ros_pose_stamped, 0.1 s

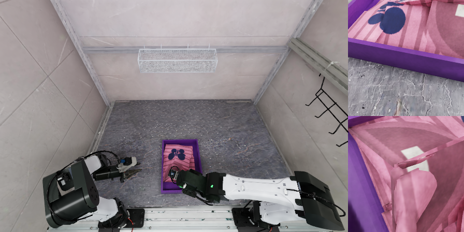R 146 14 83, 42 32 -85, 88 -38 29, 12. L 206 245 86, 30 -86 -41, -95 -31 -6, 30. Camera -51 68 801, 64 0 -77, -1 -100 0
right_pose: {position: {x: 0.1464, y: 0.0140, z: 0.0834}, orientation: {x: -0.786, y: -0.555, z: -0.273, w: 0.011}}
right_gripper: {position: 0.0120}
left_pose: {position: {x: 0.2057, y: 0.2453, z: 0.0861}, orientation: {x: 0.668, y: -0.506, z: 0.455, w: 0.300}}
left_gripper: {position: 0.0298}

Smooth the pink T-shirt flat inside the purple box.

right_pose: {position: {x: 0.1615, y: 0.0080, z: 0.1012}, orientation: {x: -0.786, y: -0.513, z: -0.331, w: -0.094}}
right_gripper: {position: 0.0068}
left_pose: {position: {x: 0.2058, y: 0.2450, z: 0.0864}, orientation: {x: 0.668, y: -0.506, z: 0.456, w: 0.300}}
left_gripper: {position: 0.0305}
